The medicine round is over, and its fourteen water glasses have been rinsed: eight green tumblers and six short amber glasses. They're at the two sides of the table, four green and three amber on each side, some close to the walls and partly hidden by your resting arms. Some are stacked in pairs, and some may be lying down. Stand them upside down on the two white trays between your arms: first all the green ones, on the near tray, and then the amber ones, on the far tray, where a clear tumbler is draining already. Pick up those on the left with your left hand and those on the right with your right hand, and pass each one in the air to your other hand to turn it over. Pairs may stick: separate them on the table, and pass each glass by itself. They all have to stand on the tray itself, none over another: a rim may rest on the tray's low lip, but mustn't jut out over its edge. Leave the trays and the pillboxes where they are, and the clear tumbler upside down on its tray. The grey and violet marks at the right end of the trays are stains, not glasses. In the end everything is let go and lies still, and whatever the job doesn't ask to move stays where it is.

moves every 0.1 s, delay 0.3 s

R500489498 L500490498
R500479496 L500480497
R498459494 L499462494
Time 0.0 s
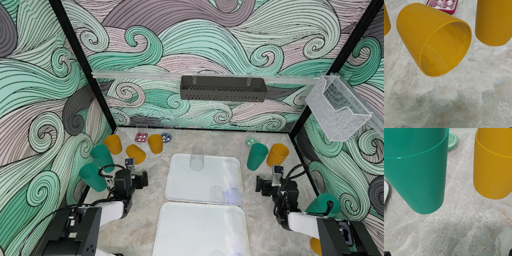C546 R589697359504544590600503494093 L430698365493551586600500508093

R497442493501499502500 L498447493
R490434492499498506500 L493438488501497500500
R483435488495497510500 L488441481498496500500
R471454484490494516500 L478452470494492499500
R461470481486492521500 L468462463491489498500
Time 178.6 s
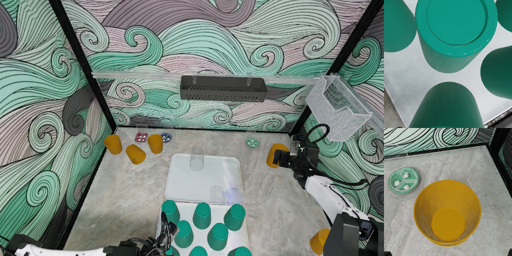C546 R608674376516558580598501480092 L478687283529588537584495445064

R502516525 L495505504502499503490
R503505532504500500500 L495504504502499503516
R504495540507500499500 L495504504502499503516
R504488542507500499500 L494504504502499503514
R503491534505500500500 L494504503501499503500
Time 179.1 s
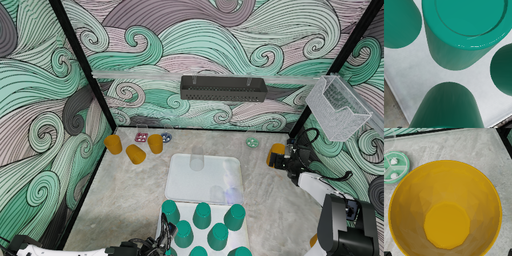C546 R609689381516563576598501479092 L476689283527589538584498445064

R501490521504500500500 L493493502501499504500
R499488512503500500500 L492482501501499504500
R498489507 L493468503501499502500
R498489506 L494458504500499500500
R498489506 L492461505
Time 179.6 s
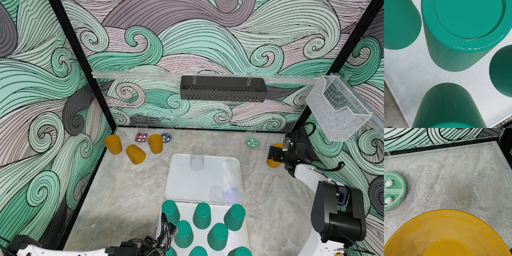C546 R612689392516560578598500479092 L476688283527589538584498445078

R498490505502500500460 L495468515497498497500
R498490505502500500460 L499475523495497492500
R498490505502500500460 L500485520494499493500
R498489505503500500460 L510485519494503487500
R498489505503500500460 L519485522493504482500
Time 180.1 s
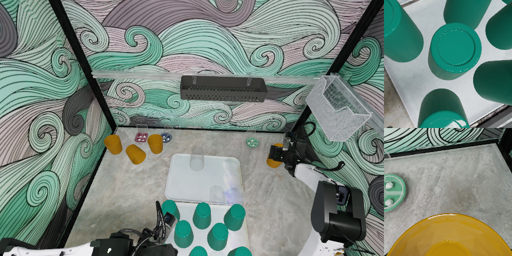C546 R612689392517559579598500479083 L478673287532586539586491450078

R498474504505500500490 L524482529492502477500
R498459504508500499490 L528480531492504474500
R498459504508500499490 L527485517495507480500
R498460504508500499490 L529484518495507479500
R498460506509499499490 L530482521495506477500
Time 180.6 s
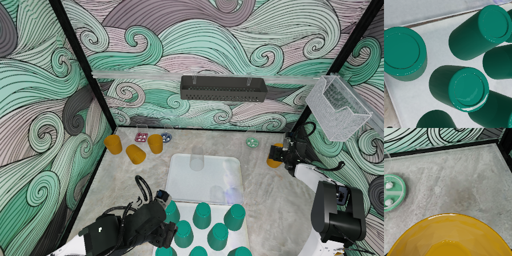C546 R612689392517560578598500479083 L479668301545582535587468462078

R498461507510499499490 L528480532493502474500
R498461507510499499490 L529477536494501472500
R498461507510499499490 L531474535494502470500
R498461507510499499490 L532471535495502469500
R498461507510499499490 L531470536495501468500
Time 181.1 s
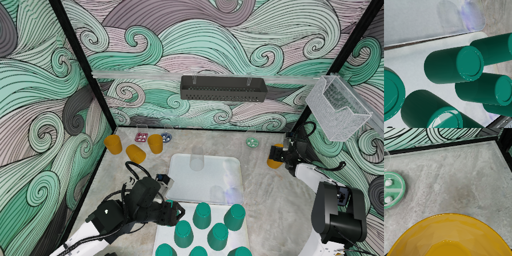C546 R612688391517561578598500479083 L485666311560574529579448468078

R498461507510499499490 L530469536495500468500
R498464507509499500490 L529469537494500468500
R498475507507500500490 L527470537493499468500
R498493504 L526471538493499469514
R498507501 L525471537493499469514
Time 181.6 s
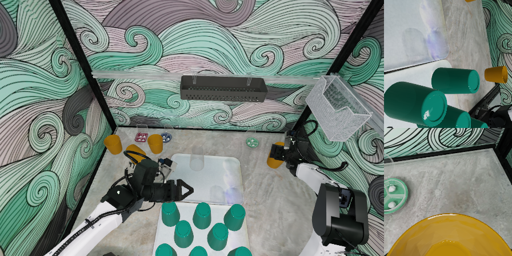C546 R612683392517557580598500479083 L495660326580554526560423479078

R498511500 L523472536494499470508
R498511500 L519474532495499473500
R498511500 L515476526496499477500
R498511500 L511478521497500480500
R498511500 L509480517498500483500
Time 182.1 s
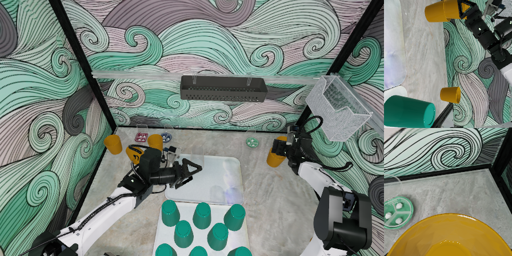C546 R612676394518552584598500479083 L504654341592529527532406492091

R498511500 L507484514498501486500
R498510500 L506487512499501488500
R499510500 L505488510499501490500
R500510499 L503490507500501493500
R500510499 L503490506500501493500
